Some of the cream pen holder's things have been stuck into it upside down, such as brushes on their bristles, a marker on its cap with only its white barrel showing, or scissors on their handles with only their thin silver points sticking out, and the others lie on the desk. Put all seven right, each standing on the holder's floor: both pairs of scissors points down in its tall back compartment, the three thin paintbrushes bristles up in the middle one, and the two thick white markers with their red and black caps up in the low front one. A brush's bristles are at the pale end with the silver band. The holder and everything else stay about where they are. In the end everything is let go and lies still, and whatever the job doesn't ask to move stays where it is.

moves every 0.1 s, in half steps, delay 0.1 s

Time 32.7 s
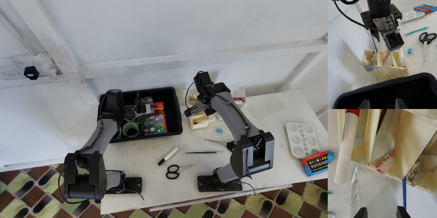C561 R553687359527591532459480589033 L490672345596521519510538408029

R504474558518500498500
R504474556518500498500
R504476550517502499500
R504474546516502501500
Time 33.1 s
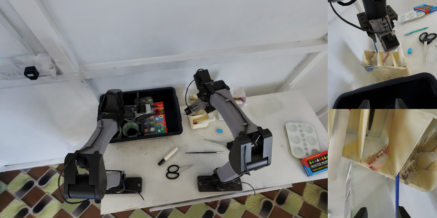C561 R553687362528590533458481588033 L490672345596521519510538408029

R503474541516504501500
R501476540516504501500
R500478538515502501500
R500478538515502501500
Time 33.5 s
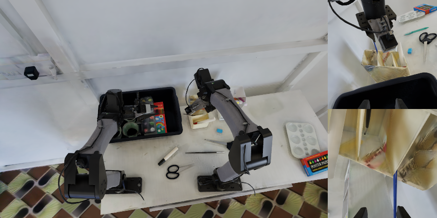C561 R553687363528590534458480588033 L490672345596521519510538408029

R502480532515502501500
R501486522510502501500
R501494511
R501496504
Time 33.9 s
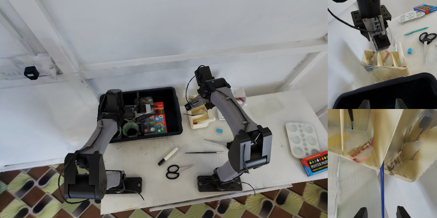C561 R553684367528588538459475587033 L490672345596521519510538408029

hold
hold
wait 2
R504512506499496497500
R509522511497492497500
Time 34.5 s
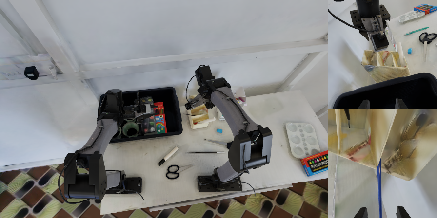C561 R554684368528588539459474587033 L490673345596521519510538408029

R513532517495490496500
R514540515495490496500
R506538506494492498500
R502538501494494498500
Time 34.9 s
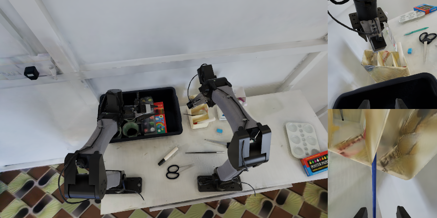C561 R556686371529587541456474586033 L490673345596521519510538408029

R500538500494496500500
R501540498494496500500
R503540497493498502500
R501538496493498502500
